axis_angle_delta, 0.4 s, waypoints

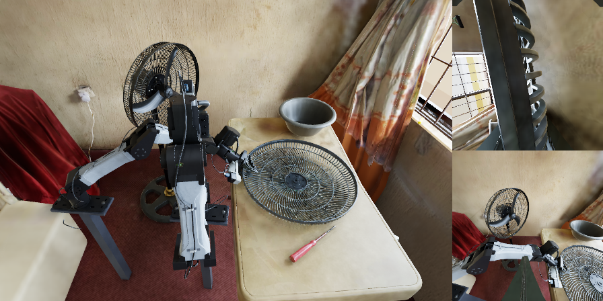R 45 -221 393, 96 20 -18, 19 -98 -3, 0. L 202 -421 25, -22 -82 -53, 8 52 -85, 35. Camera -529 -380 749, 77 7 -64, 9 -100 0

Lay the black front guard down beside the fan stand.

right position: 0.0 0.0 0.0; rotation: -0.37 0.90 0.25 0.1
left position: 4.5 7.9 2.6; rotation: 0.66 -0.04 0.75 8.8; gripper: 4.0
